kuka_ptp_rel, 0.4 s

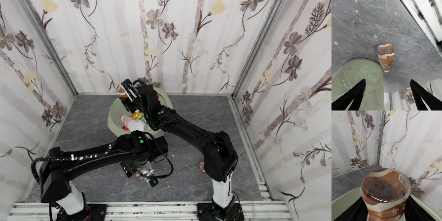R joints 45 110 97 3 1 -12, 425 121 324, 70 69 -19, 71 -67 19, 57. L joints -63 97 83 -80 -13 78, 169 62 144, 20 17 -97, -62 79 1, 89. Camera -128 -40 869, 64 -3 -77, -1 -100 2

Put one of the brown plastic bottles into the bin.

R: GRIP(73.6)
L: PTP_REL {A1 1.92, A2 -0.36, A3 -4.48, A4 7.67, A5 5.22, A6 3.57}
L: GRIP(89.6)
